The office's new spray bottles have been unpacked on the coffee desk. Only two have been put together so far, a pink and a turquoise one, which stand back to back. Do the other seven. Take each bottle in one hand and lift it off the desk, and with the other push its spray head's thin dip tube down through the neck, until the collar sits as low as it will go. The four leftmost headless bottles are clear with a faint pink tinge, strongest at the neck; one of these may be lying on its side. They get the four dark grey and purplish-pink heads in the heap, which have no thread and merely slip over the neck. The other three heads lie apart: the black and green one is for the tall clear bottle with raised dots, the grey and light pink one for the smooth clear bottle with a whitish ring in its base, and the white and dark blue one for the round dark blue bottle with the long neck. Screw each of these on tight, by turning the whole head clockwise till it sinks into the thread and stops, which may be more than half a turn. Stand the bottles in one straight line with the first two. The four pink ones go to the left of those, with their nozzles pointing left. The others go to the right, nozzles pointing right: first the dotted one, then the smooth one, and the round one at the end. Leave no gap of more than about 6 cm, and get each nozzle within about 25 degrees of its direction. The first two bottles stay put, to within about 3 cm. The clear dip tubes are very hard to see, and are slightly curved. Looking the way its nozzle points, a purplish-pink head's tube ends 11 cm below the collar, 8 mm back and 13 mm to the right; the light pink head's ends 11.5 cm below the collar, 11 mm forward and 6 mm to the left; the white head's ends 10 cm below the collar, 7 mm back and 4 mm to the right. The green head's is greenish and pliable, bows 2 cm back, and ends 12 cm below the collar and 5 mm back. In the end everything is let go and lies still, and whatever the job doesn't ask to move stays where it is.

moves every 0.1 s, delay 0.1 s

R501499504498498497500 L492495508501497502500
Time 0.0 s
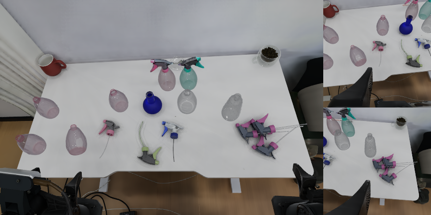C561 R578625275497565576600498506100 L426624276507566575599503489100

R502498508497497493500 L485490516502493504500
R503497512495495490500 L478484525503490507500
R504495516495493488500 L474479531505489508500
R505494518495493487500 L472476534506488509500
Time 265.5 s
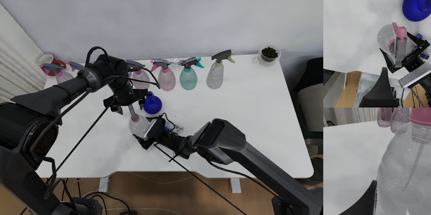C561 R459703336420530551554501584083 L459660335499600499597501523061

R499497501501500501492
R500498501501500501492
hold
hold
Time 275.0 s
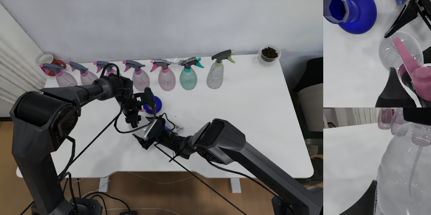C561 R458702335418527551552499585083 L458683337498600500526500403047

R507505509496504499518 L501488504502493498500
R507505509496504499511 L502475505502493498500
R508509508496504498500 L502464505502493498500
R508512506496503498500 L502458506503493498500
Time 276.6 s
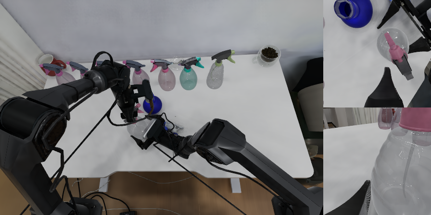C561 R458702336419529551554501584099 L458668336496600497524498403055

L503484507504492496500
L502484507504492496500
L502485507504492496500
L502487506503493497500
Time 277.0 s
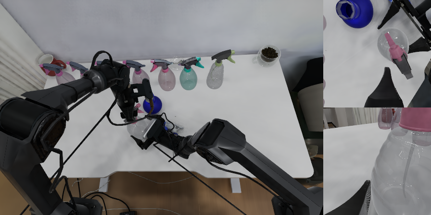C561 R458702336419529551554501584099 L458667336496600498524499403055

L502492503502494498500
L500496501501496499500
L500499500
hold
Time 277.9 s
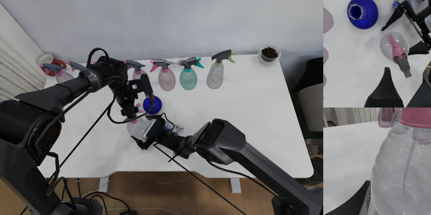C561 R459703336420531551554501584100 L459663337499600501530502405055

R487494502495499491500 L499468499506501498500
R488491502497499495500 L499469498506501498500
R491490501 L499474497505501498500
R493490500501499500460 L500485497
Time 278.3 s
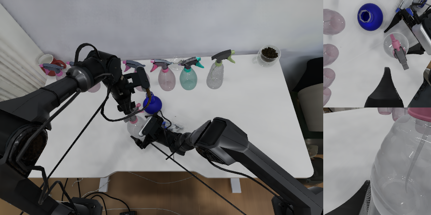C561 R458704337424543549554500584100 L459653338502600509530508405055

R493491499501499501460 L500495497
R493490500501499502460 L500501497
R493490500501499502460 L500502497
R493490500502499502460 L500502497
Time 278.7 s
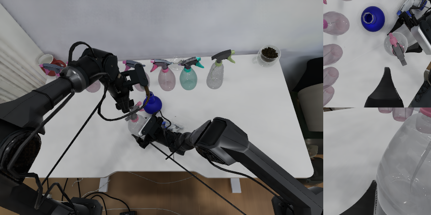C561 R458704336424544549554500584083 L459650338503599511530510405055

R494491500502500502460 L500502497
R497491499 L496500497499500500500
R499491498 L493498497500498499500
R506481493 L489497496502496498500
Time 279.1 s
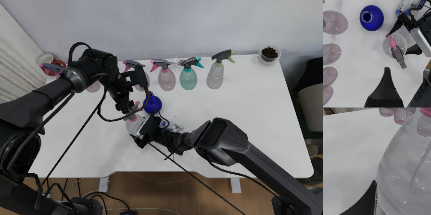C561 R456702336423542548554501584082 L459650337503599510531509405055

R513473488500502500490 L487497496503495497500
R515470486 L487498497503495496500
R521469490501504500490 L489498500504495496500
R528470494501505500490 L489498501504495496500
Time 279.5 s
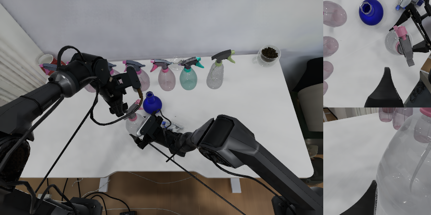C561 R459693332424542549555501584082 L454649335505599511536508407055

R533471496501507500490 L489498501504495496500
R525481499501505500490 L492498502503497497500
R528484504501506500490 L492499501503497497500
R535485507500506500490 L491499501504496497500
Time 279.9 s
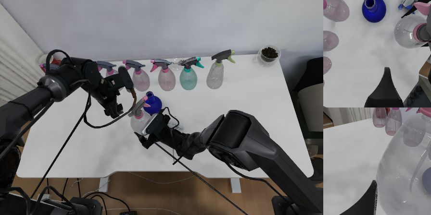C561 R466684330427542553559501581082 L450649334508599513541508409055

R542484509500508499490 L489499500504495497500
R535488510501507500490 L492498502504496497500
R535490511501507500490 L492498502504497497500
R538490512501508500490 L491498501504496497500
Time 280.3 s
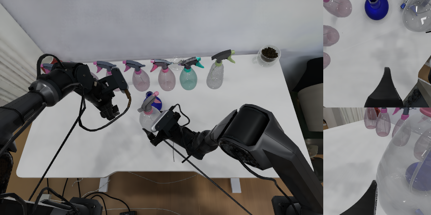C561 R476678331430542558564501577082 L447649333510598515546509412055

R544489514500509499490 L489499500504496497500
R536492513501507500490 L491499501504497498500
R536494514501507500490 L491499502504497498500
R539494515501507500490 L490498502504496497500
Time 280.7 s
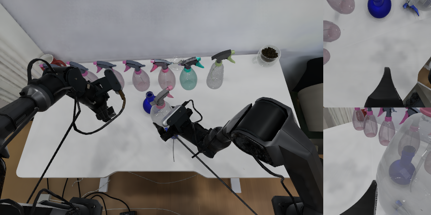C561 R487675335435542563570501571082 L444649332513598518550509414055

R544494516500508499490 L489498501504495496500
R535495512500506500490 L491498501503496497500
R534497512500506500490 L491499501503496498500
R537498513500506500490 L490499501504496498500
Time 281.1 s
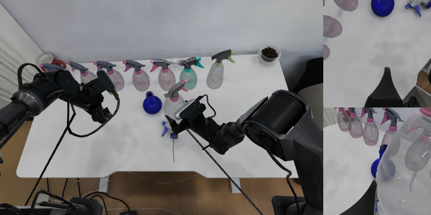C561 R499672339441542569576500565082 L441648331515597520555509417055

R542498516500507500490 L488499501504495497500
R534498512500506500490 L491499502504497498500
R533499513500506500490 L491498502504496498500
R536500514500506500490 L490499501504496497500
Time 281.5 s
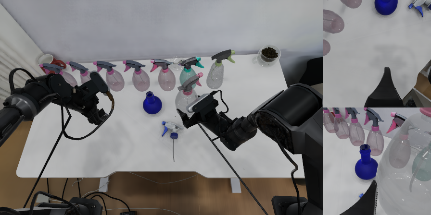C561 R511671344446542573581501559082 L437648330517596523559509420055

R541500517500507500490 L488499500504495497500
R533501513500505500490 L490499501504496498500
R532502513500505500490 L490498501504496498500
R535503514500505499490 L489498501504496498500
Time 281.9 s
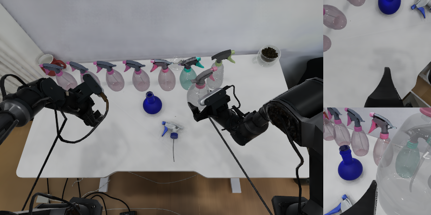C561 R522670349452542577585500553082 L434648329519595525563508423055

R540504517500506499490 L487498501504495497500
R532504513500505500490 L490499501503496498500
R531506514500505500490 L490499501503496498500
R533508516500506500490 L489499501504496498500
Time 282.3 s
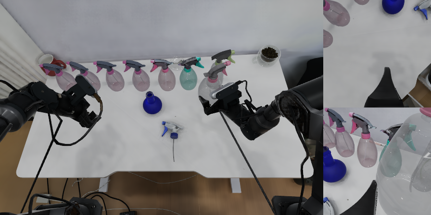C561 R533670354457542580588500547082 L431648328521594528567507426055

R538509520500506500490 L487499500504495498500
R530509516499505500490 L489499501503496498500
R529511517499505500490 L489499501503496498500
R531514518499505500490 L488499500504496498500
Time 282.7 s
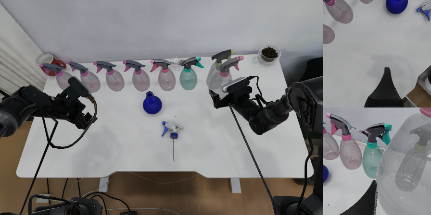C561 R543671360463541583591500541082 L427648327522592531571507430055

R536518521498506500490 L487499499504496498500
R529516515498505500490 L490499500503496499500
R528518516498505499490 L490499501503496498500
R529520519498505499490 L488499500503495498500
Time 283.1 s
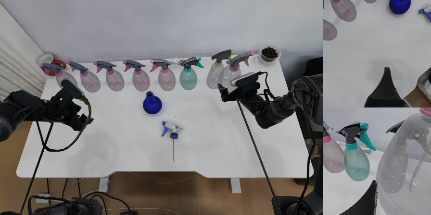C561 R553673367468540586594500535082 L424648326524591534574506433055

R533523523498505499490 L486499499504495498500
R527520517498504500490 L489499499503497499500
R524522517497504500490 L489499499503497498500
R524526520497504500490 L488499499503496498500
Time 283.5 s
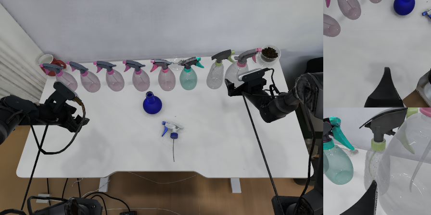C561 R561677375473540588596499529082 L421648325524589538577505437055

R527529524498504500490 L487500498503495497500
R522525517498503500490 L491500499502496498500
R518528517498503500490 L491500498502496498500
R515532519498503500490 L490500497502496498500
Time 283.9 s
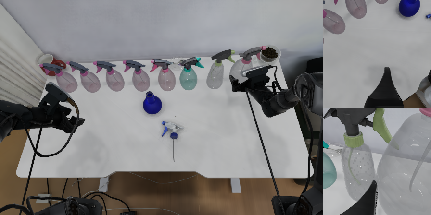C561 R568683382477540589597500525082 L417647325525588541581505441055

R515535521498502500490 L489500497502496497500
R514531516497502500490 L491500497502497498500
R511528511 L492500497502497497500
R508526508 L492500497501497497500
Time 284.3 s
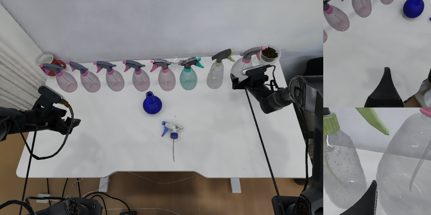C561 R572691389479540589597500523082 L413647324525586545584504446055

R506525505 L492500497501497497500
R505524503 L493500498501497498500
R505521502 L495501498
R505517500 L497501498
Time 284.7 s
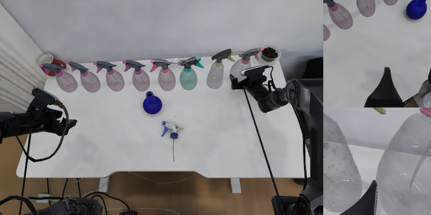C561 R572697392479541589597500523082 L410647323525585547586503449055

R505514498 L496501498501498498500
R505514497 L494501497501498497500
R505515497 L493501497501497497500
R505515496 L493501497501497497500
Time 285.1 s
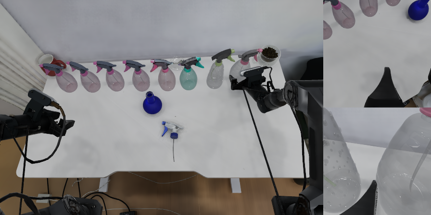C561 R572699393479541589597500523082 L408647323525584549587502451055

R505513496 L496502498500498497500
R505511496 L498502499
R504508497 L500503499
R504508497 L500503499
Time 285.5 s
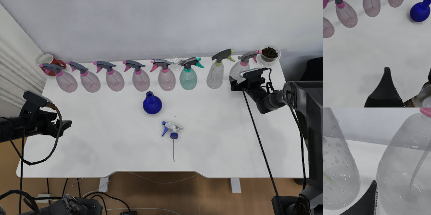C561 R572701393479542589597500523082 L407646322525583550589502454055

R504507497 L500503500
R504507497 L501503500
R504506497 L501502500
R502503498
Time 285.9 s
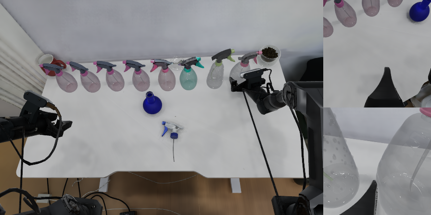C561 R573702392479542588597500523082 L407647322526583550588500453055

hold
hold
hold
hold
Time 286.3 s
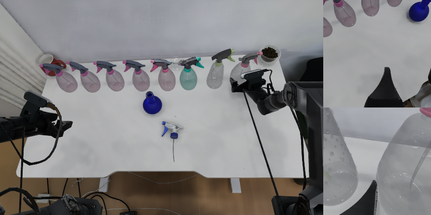C561 R574703392479542588597500523082 L407647322526583549588500453055

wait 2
R501502498
R503504495
R504507493
R504511491
R503510493500501499516
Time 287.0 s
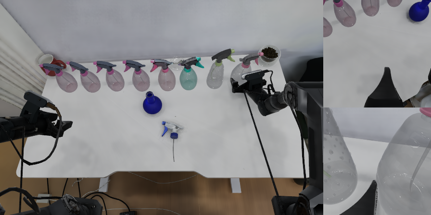C561 R574703391479541589597501522082 L407647322526583549588500453055

R501507496500500499516
R501504498500500499513
R500503497
R504498485
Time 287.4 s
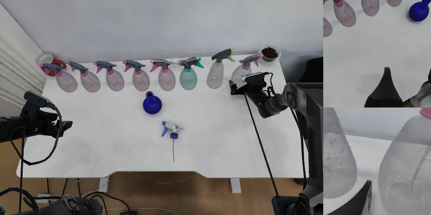C561 R574704390479541589597500523097 L407647322526583549588500453055

R507494473
R509486465
R509477465
R506476471 L499499500
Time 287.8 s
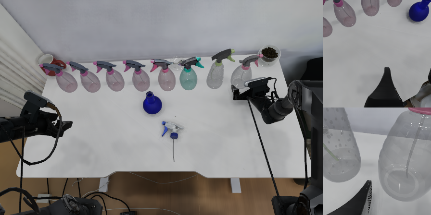C561 R576703381479542588597501522097 L407647322526583549588500453055

R494473477
R483470481501499499500
R476468482501498500500
R481477489
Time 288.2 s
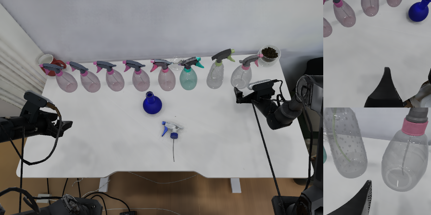C561 R574693373479541589597501523097 L407647322526583549588500453055

R477482490
R471484488500499500500
R465482485
R471486488
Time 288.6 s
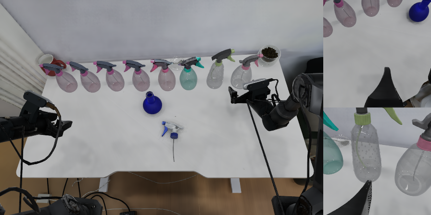C561 R566687370476540589597502525097 L407647322526583550588500453055

R471488489501499500500
R468488488
R464487487502499500500
R470490489
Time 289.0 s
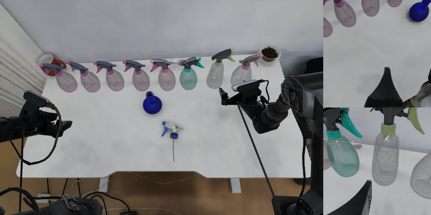C561 R555682367475539589596502527097 L407647322526583550588500453055

R470491490
R467491489501500500500
R462491487501499500500 L500500499501500500500
R470494489
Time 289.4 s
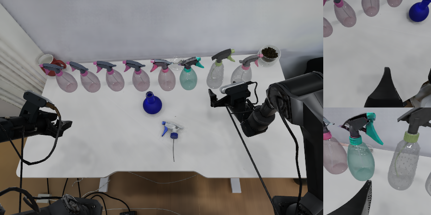C561 R543679364473536589596502529097 L407647322526583550588500453055

R470495489
R467495489500500500500 L502500500
R461494488500499500500 L502500500
R468495491 L502501499
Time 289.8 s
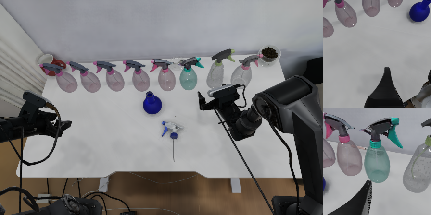C561 R532677361471535589595502531097 L406647322526583550588501453055

R468496492500499500500
R465497492
R460497491501500500500
R467500491
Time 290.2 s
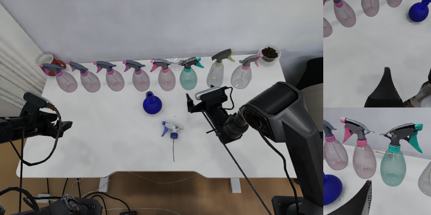C561 R521675359469533589595502532097 L407647322527582550588500453055

R468503491500499499500
R465507490 L500499500
R461508490498499499500
R468508490
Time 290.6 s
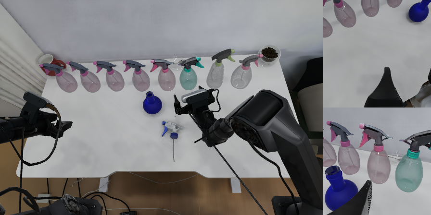C561 R509674357467530590594502534097 L407647322526582550588500453055

R468509491498499499500
R465511491499499499500
R460512491499499499500
R468512491
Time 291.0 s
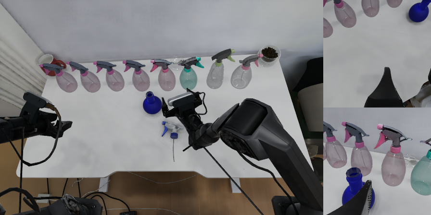C561 R497674356466529589594502535097 L407647322526582550588500453055

R469516492498498499500
R469519494
R469520495499499499500
R471519494
